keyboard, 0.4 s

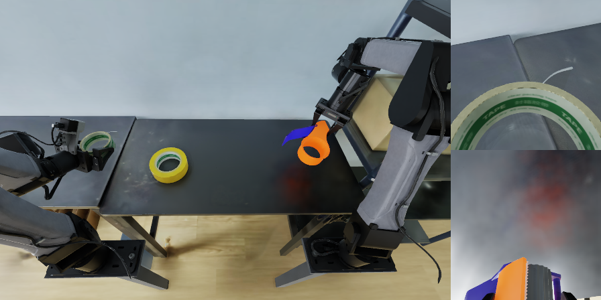R 314 457 447, -25 95 -19, 81 10 -57, 45. L -393 489 395, 28 44 85, 95 -2 -31, 88. Camera 551, 1 78 62, 100 -2 0

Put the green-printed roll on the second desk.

R> x45 L> a44 f6 s3 x41
